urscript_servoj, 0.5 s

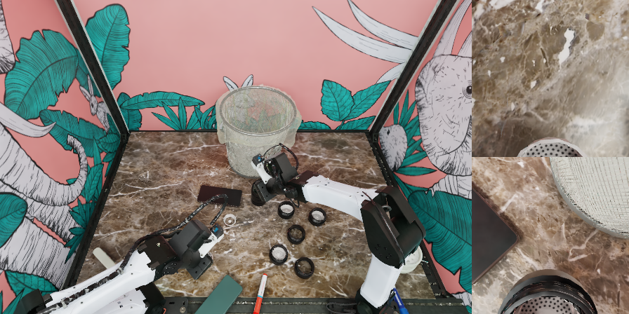R joints 37 104 70 -17 1 0, 381 -25 100, 50 36 -79, 58 -81 0, 53. L joints -50 50 28 -43 0 0, 137 162 70, 28 -30 -91, -72 -69 0, 43. Camera -141 64 890, 64 0 -77, 1 -100 0
servoj([0.6512, 1.8238, 1.2143, -0.2941, 0.0146, 0.0062]) # right
rq_move(107) # right
servoj([-0.8800, 0.8641, 0.4808, -0.7585, -0.0054, -0.0046]) # left
rq_move(134) # left

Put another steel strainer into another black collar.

servoj([0.6512, 1.8222, 1.2150, -0.3041, 0.0145, 0.0062]) # right
rq_move(64) # right
servoj([-0.8800, 0.8641, 0.4808, -0.7585, -0.0054, -0.0070]) # left
rq_move(255) # left
